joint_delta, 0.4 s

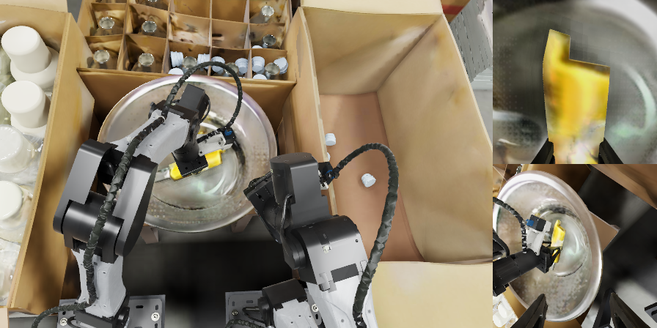R joints 13 48 57 -67 0 67, 197 -122 521, 51 12 -85, -67 -56 -48, 61. L joints -22 115 74 -44 9 46, 341 7 320, 3 -17 -98, -93 -37 4, 38. Camera 12 4 1143, 37 -14 -92, -5 -99 13

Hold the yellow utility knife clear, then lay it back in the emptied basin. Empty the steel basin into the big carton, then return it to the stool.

R499507491442512488501 L497507501512482494462
